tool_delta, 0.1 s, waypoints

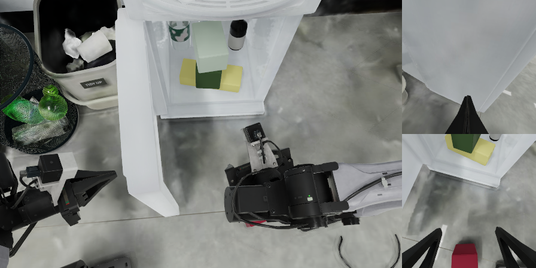R 111 605 162, -18 76 62, 95 -4 32, 92. L -169 506 107, 87 24 43, 47 -13 -87, 0. Camera 745, 0 94 35, 100 0 0

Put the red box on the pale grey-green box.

R442502471497469501501 L500501500500499501500
